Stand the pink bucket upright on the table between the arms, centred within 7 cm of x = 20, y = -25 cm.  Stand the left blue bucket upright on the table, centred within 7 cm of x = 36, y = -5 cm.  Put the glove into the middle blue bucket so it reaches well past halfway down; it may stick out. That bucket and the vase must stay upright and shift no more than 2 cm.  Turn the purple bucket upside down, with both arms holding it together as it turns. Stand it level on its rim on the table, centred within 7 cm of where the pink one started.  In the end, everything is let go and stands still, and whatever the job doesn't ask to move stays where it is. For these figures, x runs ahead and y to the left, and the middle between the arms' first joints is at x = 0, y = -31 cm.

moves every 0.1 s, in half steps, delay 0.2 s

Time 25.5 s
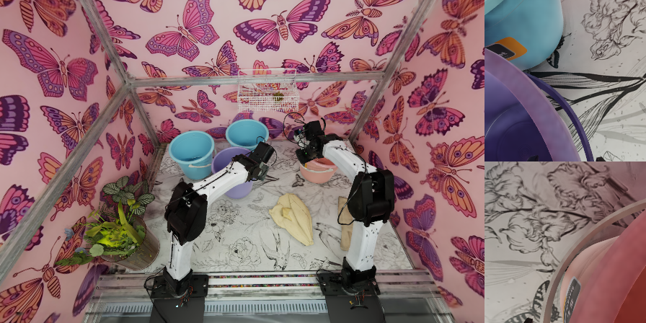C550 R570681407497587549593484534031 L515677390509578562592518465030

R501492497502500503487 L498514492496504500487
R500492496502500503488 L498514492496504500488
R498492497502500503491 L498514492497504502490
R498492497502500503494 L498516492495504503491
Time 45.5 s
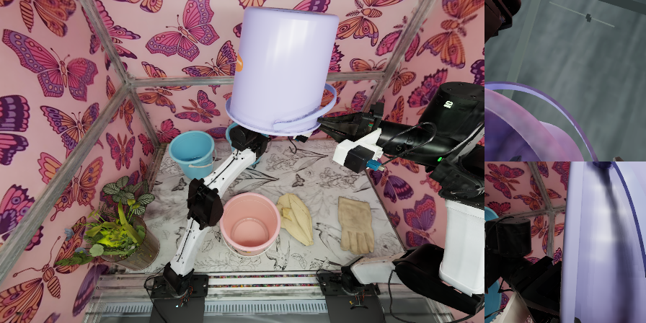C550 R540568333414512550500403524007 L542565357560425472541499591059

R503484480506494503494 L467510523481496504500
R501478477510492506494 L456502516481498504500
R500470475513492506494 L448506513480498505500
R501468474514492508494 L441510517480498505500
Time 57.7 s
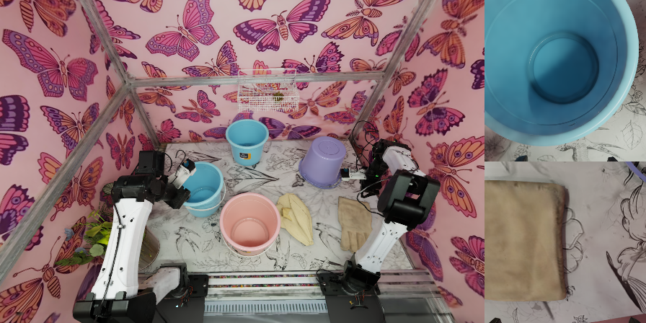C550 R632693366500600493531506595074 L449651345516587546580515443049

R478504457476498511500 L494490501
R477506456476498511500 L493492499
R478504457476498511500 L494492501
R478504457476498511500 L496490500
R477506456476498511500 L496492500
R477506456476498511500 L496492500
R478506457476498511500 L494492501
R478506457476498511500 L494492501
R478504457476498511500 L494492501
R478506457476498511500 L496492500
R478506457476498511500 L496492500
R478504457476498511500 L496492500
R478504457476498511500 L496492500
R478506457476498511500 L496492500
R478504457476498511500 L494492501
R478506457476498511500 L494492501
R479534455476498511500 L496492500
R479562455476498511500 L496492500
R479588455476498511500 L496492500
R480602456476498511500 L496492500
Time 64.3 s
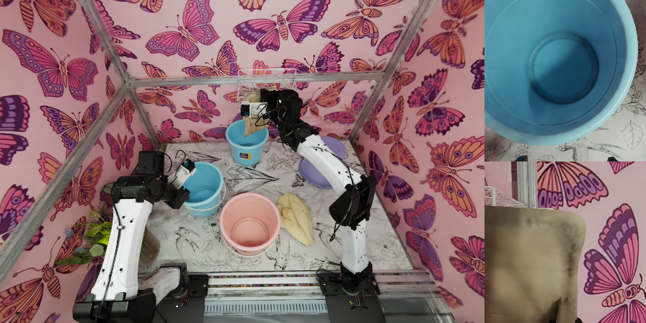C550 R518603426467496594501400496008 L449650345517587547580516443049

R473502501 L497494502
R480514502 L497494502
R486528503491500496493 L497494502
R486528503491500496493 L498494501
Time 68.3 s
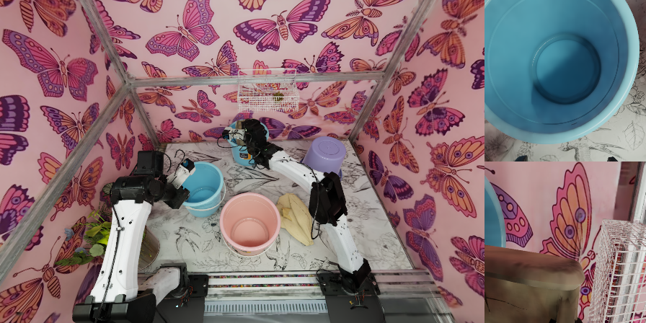C550 R507643428489516598495401515008 L448649345516586548581517443049

R511590528454484496493
R516574523456486495493
R514572513456484495493
R508580502461486492493
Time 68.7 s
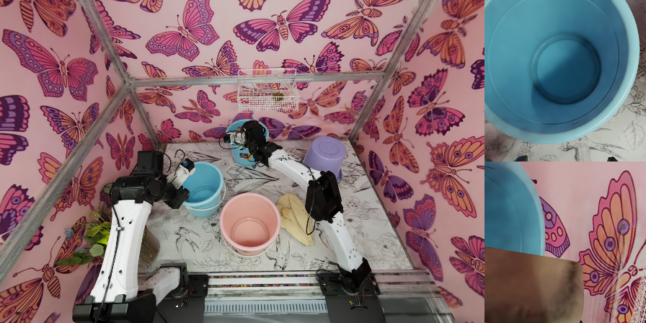C550 R507653433483530594494405530008 L448649345516586548581517443049

R506586499465488490493
R507572496472492491493
R508544498481496495493
R512522498487498498538
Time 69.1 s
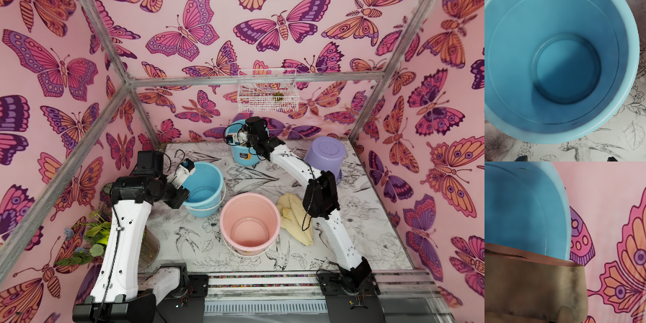C550 R507661433479544588489410542008 L448649345516586548581517443049

R512508500493500499538
R513506502494500501526
R511502503
R511502503
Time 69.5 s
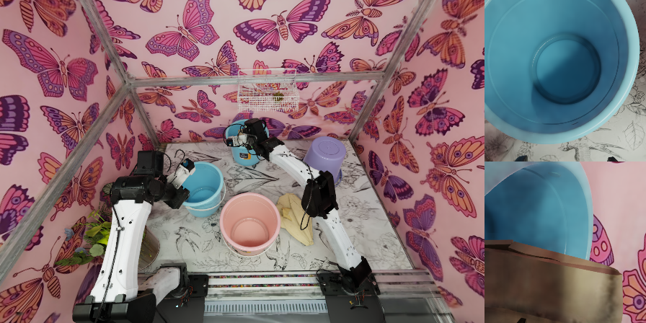C550 R507664432479547586487412545045 L448649345516586548581517443049

R512500505
R512500505
R512498505
R512498505
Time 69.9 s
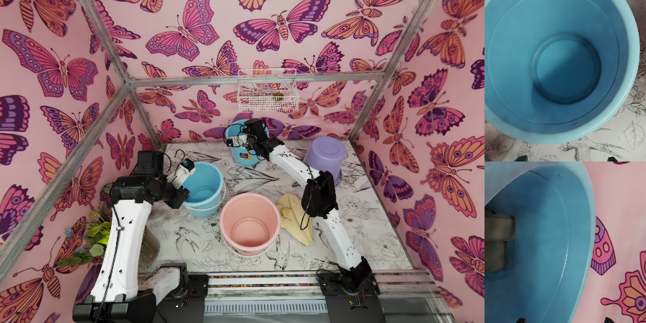C550 R507664432479548585487412546045 L448649345516586548581517443049

R517492493
R520484482
R527472459
R534436442503502505500
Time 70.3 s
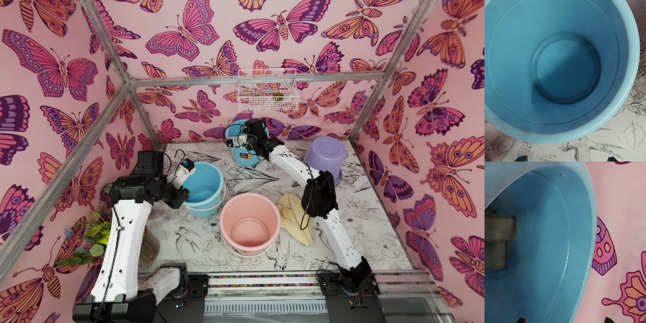C550 R507667431479550584485413548045 L448650345516586548581517443049

R547424421
R554410412506502506500
R557406410507502508500
R558406412509502508500
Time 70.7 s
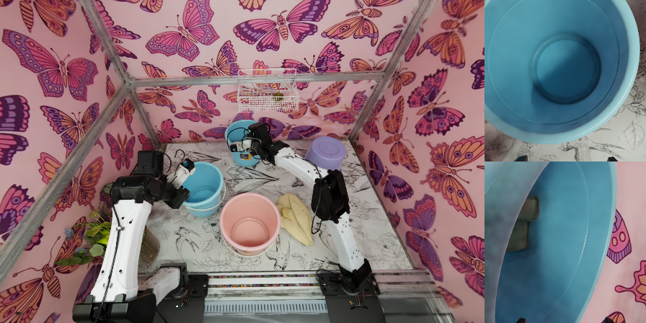C550 R514665421480553583484415550045 L448650345516586548581517443049

R554416426510502510500
R550430437509502508500
R532444463508502507500
R520458482507502508500
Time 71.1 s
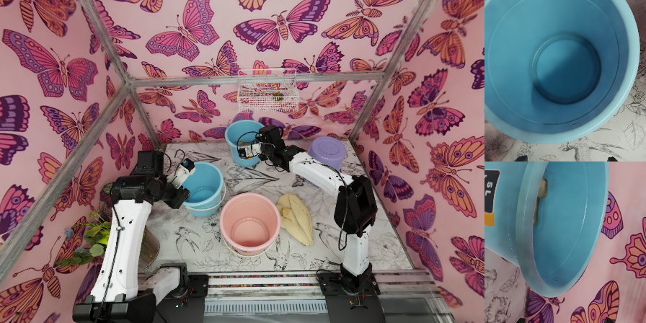C550 R522656408479551583485414549045 L448650345516586548581517443049

R512466493506502506500
R512472493505502504500
R512470493505502504500
R512470493505502504500
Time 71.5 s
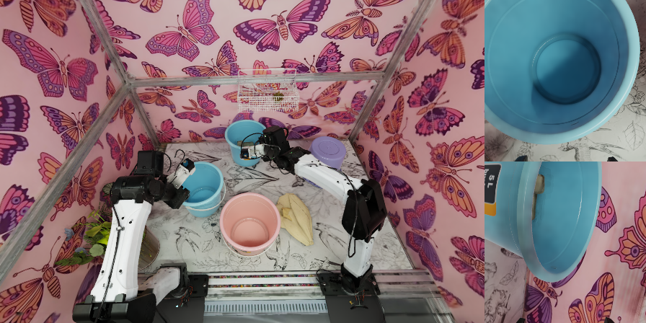C550 R523655407479550584486414548045 L448649345516586548581517443049

R512470493505502504500
R512470493505502504500
R512470493505502504500
R510470494505502504500
R507474496505502504500
R503484498
R503496501
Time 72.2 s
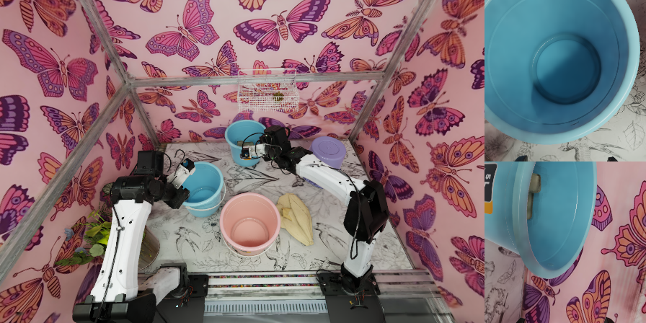C550 R524651406478549585487413547045 L448649345516586548581517443049

hold
hold
hold
hold
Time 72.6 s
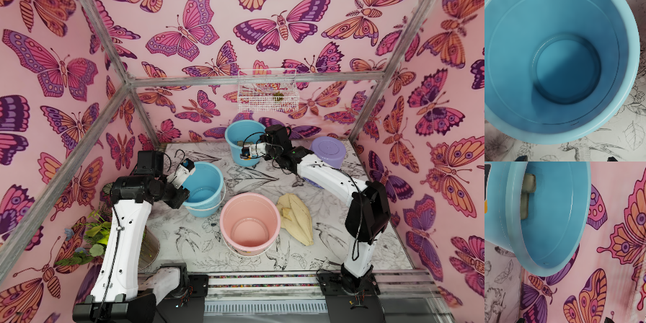C550 R524651406478548585487412547045 L448649345516586548581517443049

hold
hold
hold
hold
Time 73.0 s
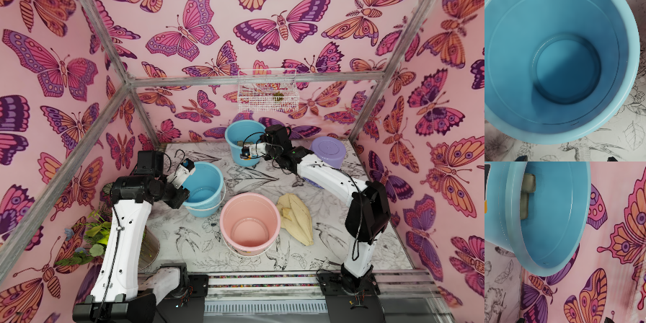C550 R524651406478548585488412547045 L448649345516586548581517443049

hold
hold
hold
hold
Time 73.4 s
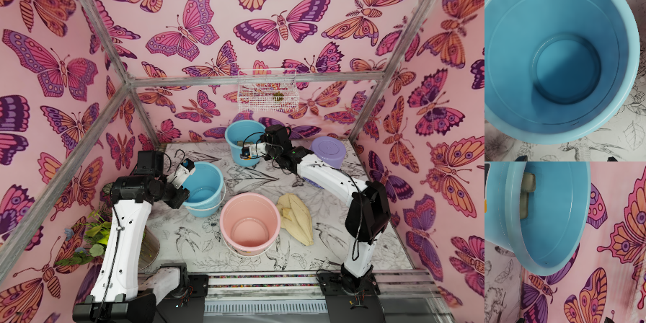C550 R524651406478548585488412547045 L448649345516586548581517443049

done
